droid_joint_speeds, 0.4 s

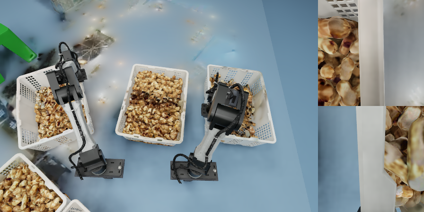R joints -19 107 50 -23 2 -15, 303 -321 162, 15 -9 -98, -8 -99 8, 12. L joints 23 146 110 -30 -4 3, 518 443 151, 34 22 -92, 38 -92 -8, 12. Camera -162 -36 1075, 49 -1 -87, 3 -100 2

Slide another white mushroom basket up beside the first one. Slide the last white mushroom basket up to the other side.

[0.27, -0.26, -0.33, 0.08, 0.03, 0.29, 1.00, -0.30, -0.06, 0.04, 0.08, 0.05, 0.01, 1.00]
